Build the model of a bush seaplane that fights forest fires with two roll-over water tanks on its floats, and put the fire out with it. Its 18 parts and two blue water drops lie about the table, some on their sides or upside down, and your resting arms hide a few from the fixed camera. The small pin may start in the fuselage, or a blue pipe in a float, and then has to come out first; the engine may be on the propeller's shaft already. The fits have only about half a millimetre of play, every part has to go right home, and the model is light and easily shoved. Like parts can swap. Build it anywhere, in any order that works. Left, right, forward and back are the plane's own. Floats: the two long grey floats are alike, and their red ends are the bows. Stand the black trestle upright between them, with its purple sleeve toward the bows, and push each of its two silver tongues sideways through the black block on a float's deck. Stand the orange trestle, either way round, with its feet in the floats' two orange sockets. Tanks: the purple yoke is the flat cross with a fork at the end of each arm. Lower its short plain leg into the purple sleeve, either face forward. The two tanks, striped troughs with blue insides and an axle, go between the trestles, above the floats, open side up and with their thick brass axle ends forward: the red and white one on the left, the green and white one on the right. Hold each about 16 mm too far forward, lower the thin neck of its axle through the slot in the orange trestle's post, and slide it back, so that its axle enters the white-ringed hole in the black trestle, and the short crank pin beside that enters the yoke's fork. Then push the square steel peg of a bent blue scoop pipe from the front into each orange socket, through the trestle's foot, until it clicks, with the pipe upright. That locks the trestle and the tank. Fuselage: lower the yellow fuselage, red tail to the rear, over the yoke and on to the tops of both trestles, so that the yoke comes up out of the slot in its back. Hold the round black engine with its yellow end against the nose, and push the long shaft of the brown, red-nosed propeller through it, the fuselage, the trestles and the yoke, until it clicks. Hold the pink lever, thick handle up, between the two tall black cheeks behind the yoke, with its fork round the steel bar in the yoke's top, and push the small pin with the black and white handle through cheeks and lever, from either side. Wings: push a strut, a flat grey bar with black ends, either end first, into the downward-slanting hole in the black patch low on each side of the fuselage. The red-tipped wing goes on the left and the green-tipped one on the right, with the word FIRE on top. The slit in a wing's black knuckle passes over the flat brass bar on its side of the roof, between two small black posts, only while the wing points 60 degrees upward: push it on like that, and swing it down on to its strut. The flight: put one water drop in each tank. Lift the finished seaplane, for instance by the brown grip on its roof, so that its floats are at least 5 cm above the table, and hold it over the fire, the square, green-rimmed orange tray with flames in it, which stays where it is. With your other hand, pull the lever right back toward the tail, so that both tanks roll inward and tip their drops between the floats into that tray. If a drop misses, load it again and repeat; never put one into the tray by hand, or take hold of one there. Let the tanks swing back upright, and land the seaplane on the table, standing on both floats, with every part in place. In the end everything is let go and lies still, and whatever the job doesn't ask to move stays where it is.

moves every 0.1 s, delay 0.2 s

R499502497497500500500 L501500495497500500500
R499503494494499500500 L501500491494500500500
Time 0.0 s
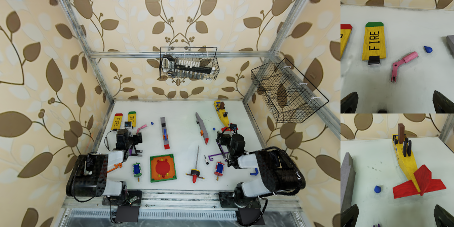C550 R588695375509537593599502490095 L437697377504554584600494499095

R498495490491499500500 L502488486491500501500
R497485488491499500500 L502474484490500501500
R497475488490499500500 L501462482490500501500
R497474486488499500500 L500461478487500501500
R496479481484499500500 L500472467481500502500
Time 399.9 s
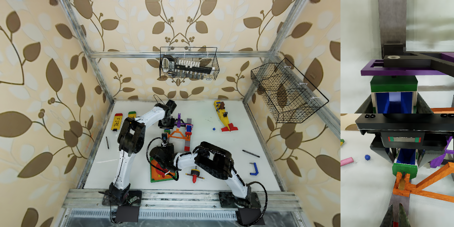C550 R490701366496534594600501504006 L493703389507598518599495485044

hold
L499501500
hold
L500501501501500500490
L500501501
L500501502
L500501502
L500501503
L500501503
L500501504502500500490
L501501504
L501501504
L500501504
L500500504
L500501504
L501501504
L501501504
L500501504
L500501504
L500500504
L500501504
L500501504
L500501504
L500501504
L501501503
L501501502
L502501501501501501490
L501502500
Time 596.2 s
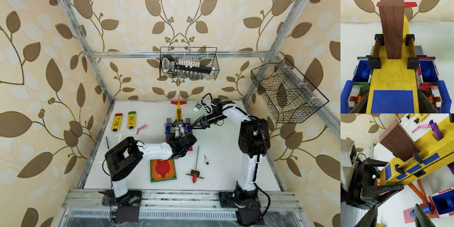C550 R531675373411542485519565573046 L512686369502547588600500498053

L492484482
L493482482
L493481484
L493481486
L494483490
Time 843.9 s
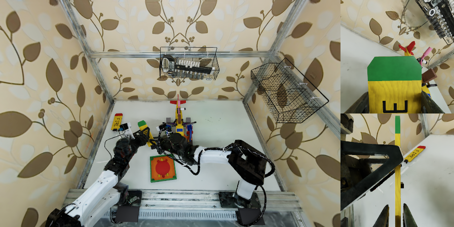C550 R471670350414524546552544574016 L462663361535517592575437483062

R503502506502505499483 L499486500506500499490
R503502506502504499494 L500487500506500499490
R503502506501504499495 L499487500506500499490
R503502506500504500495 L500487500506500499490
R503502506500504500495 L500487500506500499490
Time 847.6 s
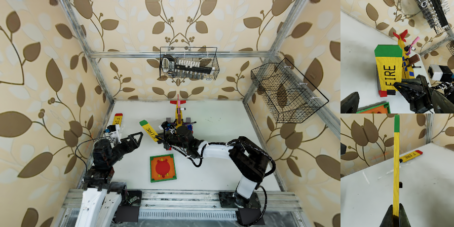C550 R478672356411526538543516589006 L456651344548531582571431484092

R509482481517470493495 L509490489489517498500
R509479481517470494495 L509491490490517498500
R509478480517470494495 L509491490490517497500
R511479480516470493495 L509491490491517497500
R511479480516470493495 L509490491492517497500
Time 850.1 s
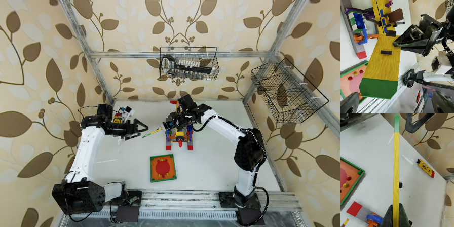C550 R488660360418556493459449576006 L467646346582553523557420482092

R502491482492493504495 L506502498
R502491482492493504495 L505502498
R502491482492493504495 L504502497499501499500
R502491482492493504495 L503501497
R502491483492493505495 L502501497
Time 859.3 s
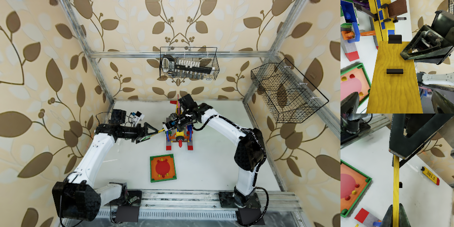C550 R489657356416552484456453577006 L477655347584551520554417486092

hold
hold
hold
hold
hold
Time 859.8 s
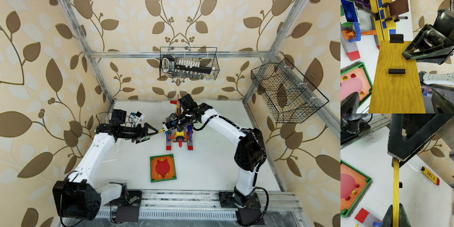C550 R489657356416552484456453577006 L476656347584551519554417485092

L500497500
L500497501
hold
hold
hold
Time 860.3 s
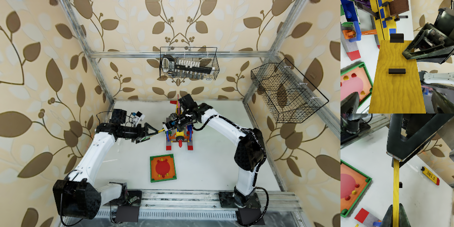C550 R489657356416552484456453577006 L476656347583552519555418485092

L500499500500500500460
L500499500500500500460
L500499500500500500460
L499501501499499500460
L499501501499499500460
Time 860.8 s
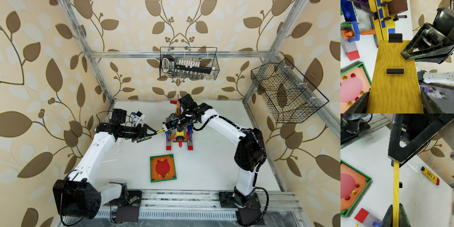C550 R489657356416553484456453577006 L477655347584551518554417484062

L499501501499499500460
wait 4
R500501500500500500514
R500501500500500500509
R503499500500500500506
R506498500
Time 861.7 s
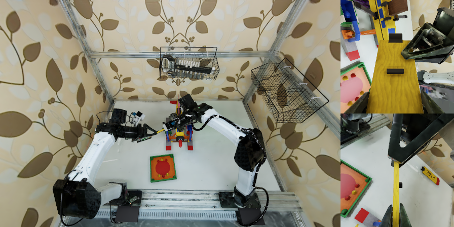C550 R489657356416553484456453577016 L477656347583552518555418485062

R515494501 L501498499
R523490502499500499500 L501499498
R529491504498503495500 L501499498
R531493505497506492500 L500499498
R529499503496511487500 L500496499497499499490
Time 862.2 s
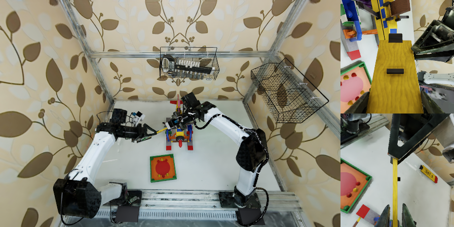C550 R493654357416552486458453578014 L477656347583552518555418486062

R528507504496515482500 L499494499493497498490
R529512506495519479504 L499487502487494497490
R530514508495522478500 L498481504482491496490
R533515508494524478500 L498476506478489495490
R535513508495525478500 L498476505475488495490
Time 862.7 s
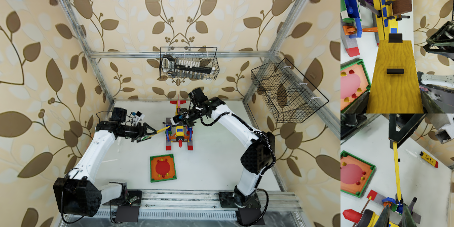C550 R502651359422562495464461584016 L477654347583553517555416494062

R537512508495525478500 L498476504473488494490
R539511508496526478500 L498477503472488494490
R540510510497526479506 L497478501472488494490
R541509510498527479506 L498477500472488493490
R535514518499527480508 L498477499472488493490
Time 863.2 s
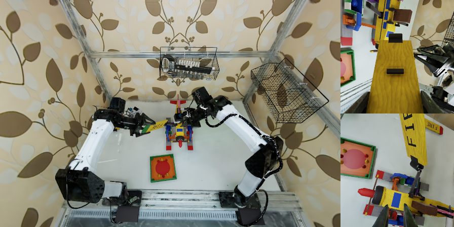C550 R513653361437577510480471594019 L476645352582555515550417524062

R530520525500527481505 L499477499471488493490
R521528533501526482505 L500479501471487493490
R515536539501525482500 L501481502471487493490
R509534533500518485500 L501488499478491494490
R505531527500513488500 L504492505478491494490
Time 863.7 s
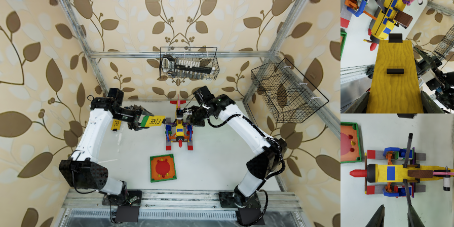C550 R523656368460587527506473596029 L475636356582556512540429558062

R504523521502510491500 L506495511477490493490
R502515517502507493500 L510497519475489493490
R500513513502505494500 L512499522474488493490
R499513510501503495500 L514500523473488494490
R499513508500502495500 L515500523473488494490
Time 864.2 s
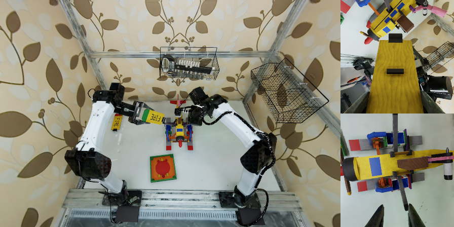C550 R525661374470590531514472595029 L476635361583556509530443577062

R499513507500501496500 L515501523473488494490
R499513507500501496500 L515504522473488494490
R500514507500501495500 L515506522472488494490
R499514507500501495500 L516507522472488495490
R499514507500501495500 L512503514480491495490
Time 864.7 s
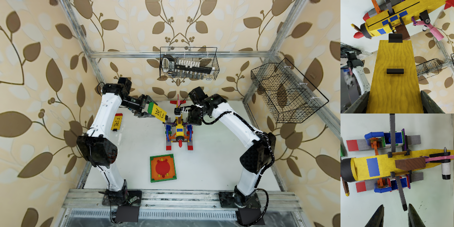C550 R525661374470590532515472595029 L481637372583555506515468594062

R500514507500501495500 L512503510481492496490
R499514507500501496500 L511503508483493496490
R499513506500501496500 L511503510485494496490
R499514507500501496500 L511507508487496496490
R500514506500501495500 L510506506490497496490
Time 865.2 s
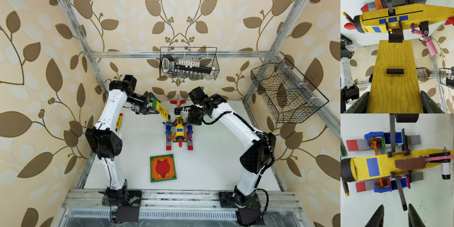C550 R525661374470590532515472595029 L485640380583555504502490599062

R500514506500501495500 L509503503493498496490
R500514506500501495500 L508502501495499496490
R500514506500501495500 L508504499496500497490
R500514506500501495500 L507506498496501497490
R499513505499501496500 L507506497496501497490
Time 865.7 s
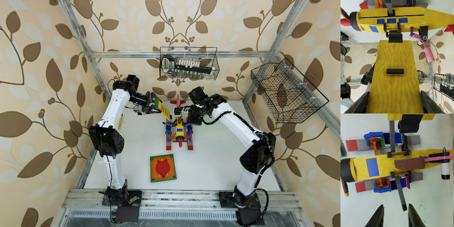C550 R525661374471590532515471595029 L486642383584555504498495600062

R500509504 L506505496496501497490
R500504502 L506505496496501497490
L505504495496501497490
L506503495497501497490
L505502495497501497490
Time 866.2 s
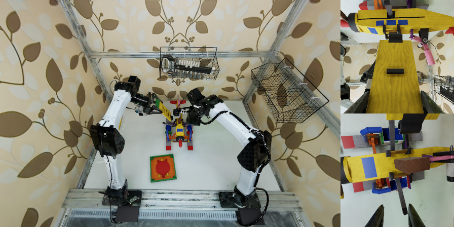C550 R525665376474591531514472595029 L488644383584555503498497600062

L505500494497501497490
L504498494498501497490
L504498494497501497490
L503497493497501497490
L504497493497501497490
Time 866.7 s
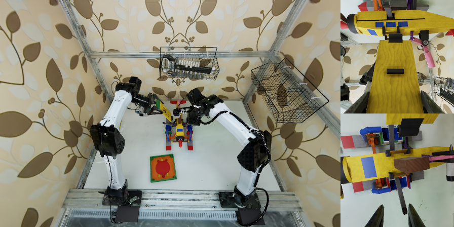C550 R525665376474591531514471595029 L488646383584555503498497600062

L504497493497501497490
L504497493498501497490
L503497493498501497490
L503496493498501497490
L503495493498501497490
L503495493498501497490
L503495493498501497490
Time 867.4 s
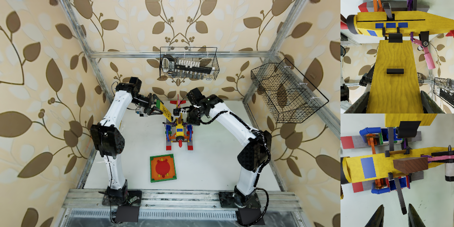C550 R525665376474591532515471595029 L488646383584555503498498600062

L503495493498501497490
L503495493498501497490
L503495493498501498490
L502495494
L502495494
L501495495
L500495496
L500495496
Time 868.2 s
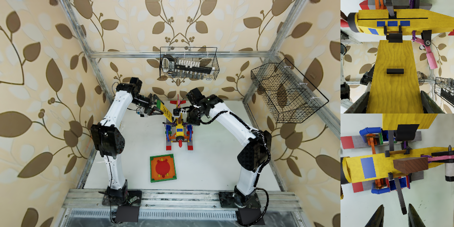C550 R525665376474591532515471595029 L489646383584553501499499600062

L500495496
L500495496
L500495497
L501495497501499499490
L501495497
L501495496
L502495498503499499490
L502497498503499499490
L501498498502498499490
L501497500503498499490
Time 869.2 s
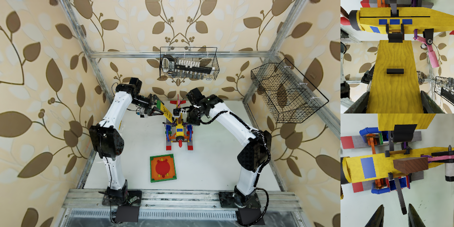C550 R525665376474591532515471595029 L489645381585553502498499600062

L501497501503498499490
L502497501503499499490
L502497501503499499490
L502498500
L501499500
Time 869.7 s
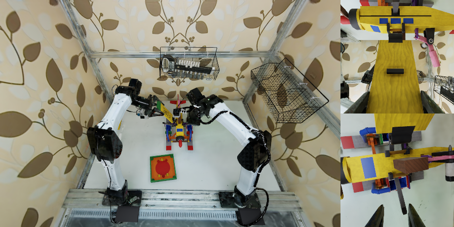C550 R525665376474591532515471595029 L490645380585552504496498600062

L501499501
L502500501
L502501502501500500490
L502501501
L502501502
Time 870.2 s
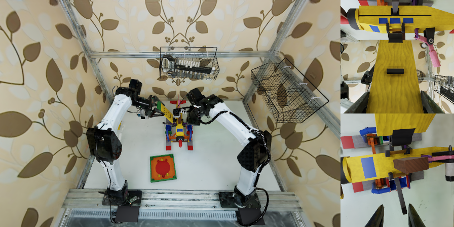C550 R525665376474591532515471595029 L490646380586552505496498600062

L502501502
L502502502
L501502502500500501490
L501502502
L501502503
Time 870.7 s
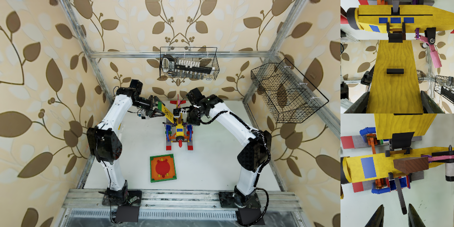C550 R525665376474591532515471595029 L491646380586551505496498600062

L501503503
L501503503
L501503504
L501504504
L500504504
L500503504
L500503504
L500504504
L500503504
L500503504
L500503504
L500504504
L500504504
L500503504
L500503504
L500504504
L500504504
L500504504
L500504504
L500505504500500501490
L500505504
L500505503
L500506504
L501506504
L501506504499501501490
L501507504
L500507504
L500506502
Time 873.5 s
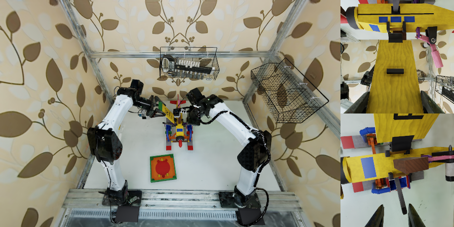C550 R525665376474591532515471595029 L492646380586551504496498600062

L500504502
L500504502
L500504502
L500504502
L500504502
L500504502
L500503501
hold
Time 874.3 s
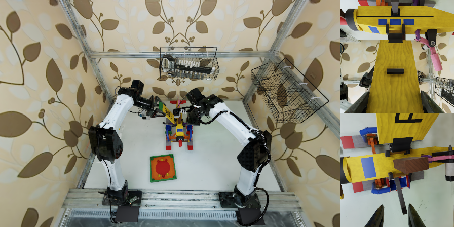C550 R525665376474591532515471595029 L492648381586552503497499600062

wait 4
L500501500
hold
L500501501
L500502501
L500502501499500501490
L501503502
L501503502
L500503501
L500502501
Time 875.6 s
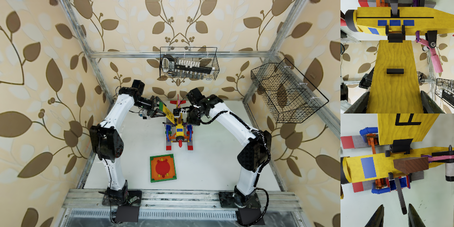C550 R525665376474591532515471595029 L492648381585552502497500600062

L500502501
L500503501
L500503501
L500504501499500500490
L501504502
L501504502
L501504502
L501502501
L501502501
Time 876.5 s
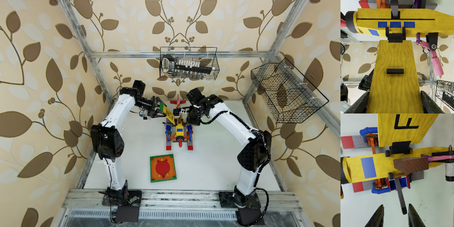C550 R525665376474591532515471595029 L493649381585552502498501600062

L501502501
L500502502
L500502502
L500502502
L500502502
L500502502
L500502502
L500502502
L500502501
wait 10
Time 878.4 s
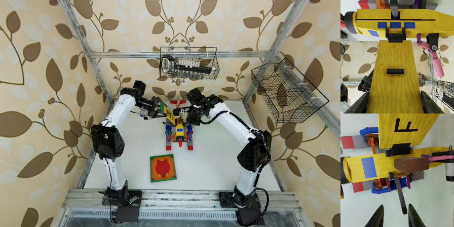C550 R525665376474591532515471595029 L493650382585552501498501600062

hold
L500500500
L501501501499501500490
L501502501
L501502501
L501502501
L501501501
L502502501
L501502502499501501490
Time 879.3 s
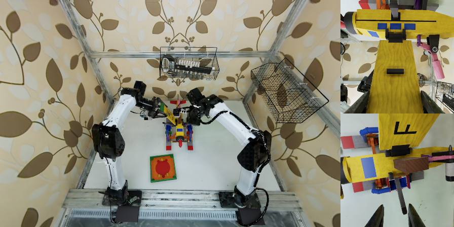C550 R525665376474591532515471595029 L494651382586552500498502600062

L501503502
L501502502
hold
hold
hold
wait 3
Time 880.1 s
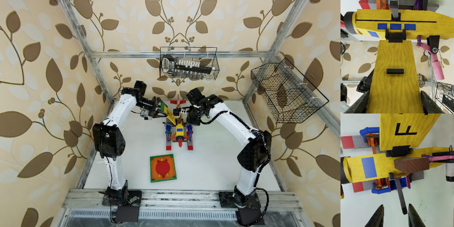C550 R525665376474591532515471595029 L494651382585552500499503600062

hold
hold
hold
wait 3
L499502500501500501509
L498502501
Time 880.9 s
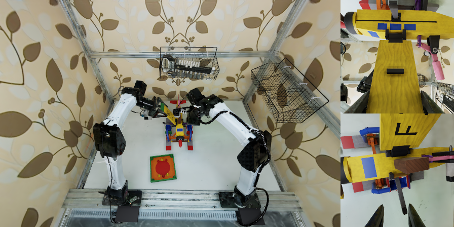C550 R525665376474591532515471595029 L494651382585552499499503600062

L497503501502499500500
L495503501
L494505501
L493505500502499500500
L492506499
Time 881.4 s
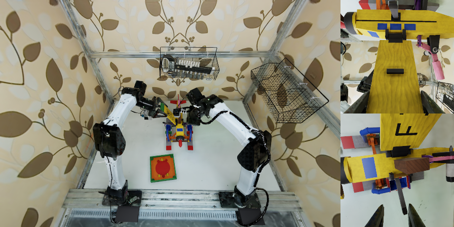C550 R525665376474591532515471595029 L494651382586551499500502600062

L491507499
L490508499
L490509499501499502500
L489511499501498503500
L488512499501498503500
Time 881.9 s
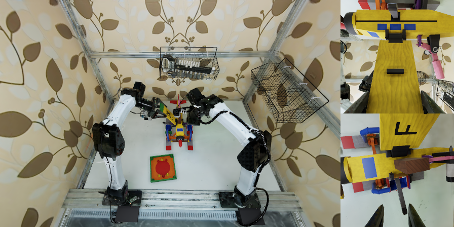C550 R525665376474591532515471595029 L493652382587549499501501600062

L487513499501498504500
L487513499500498504500
L489512499500498504500
L489512499500498504500
L489513499500498503500
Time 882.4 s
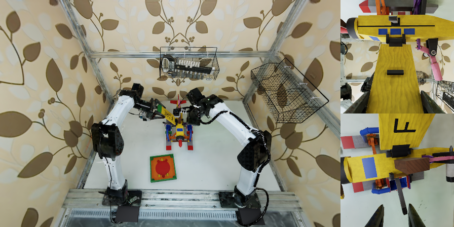C550 R525665376474591532515471595029 L490654382587548499500500600063

L490512499500498503500
L492510499500498503500
L494506499501499503500
L495504499501499503500
L495503499
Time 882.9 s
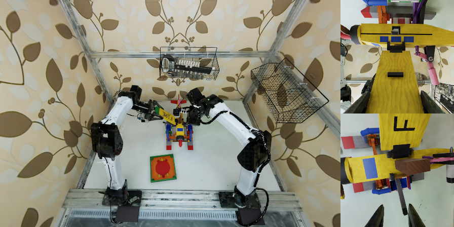C550 R525665376474591532515471595029 L488657382587549500499501600063

L496503499
L496503499
L496502500
L496502499
L496502499
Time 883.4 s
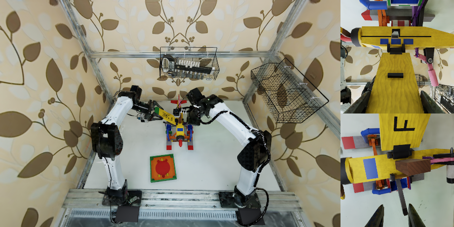C550 R525665376474591532515471595029 L487657382586551500499501600063

L496502499
L496502499
L496502499
L496502499
L497501499
hold
L500498499
L500497499
L500496499
L501495499
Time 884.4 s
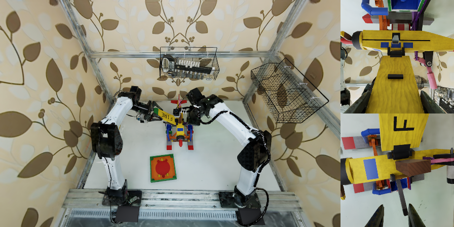C550 R525665376474591532515471595029 L486659382585552500499501600063

L501495499
L501495499
L500496500
L500497500
L499499500
L498502501
L497505501
L497507502
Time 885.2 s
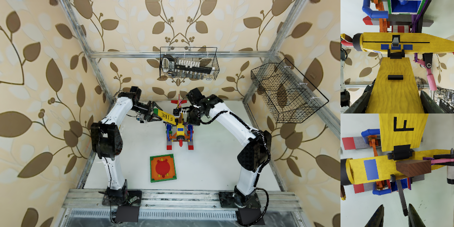C550 R525665376474591532515471595029 L486660382585553501498501600063

L496509502
L495510502
L495512502502500498500
L495514502
L496514502
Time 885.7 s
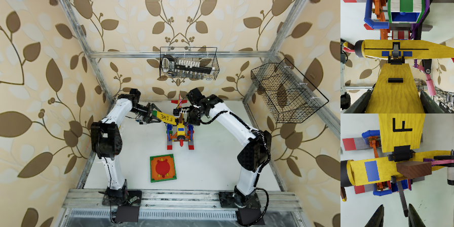C550 R525665376474591532515471595029 L484664382585553501498501600063

L497512502
L499506503
L500506503
L500506503
L500506503
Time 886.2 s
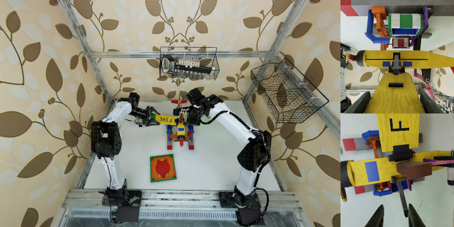C550 R525665376474591532515471595029 L482670382585553501499500600063

L501506503
L501506503
L501504503
L501504503
L501503502
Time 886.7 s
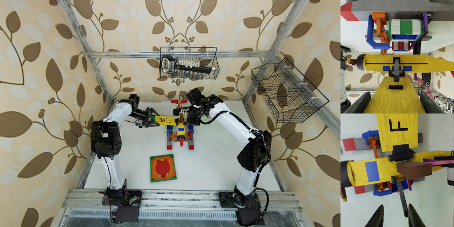C550 R525665376474591532515471595029 L481674382585553501498500600063

L502503502500500497500
L502502502
L502500502
L502498502
L502497502
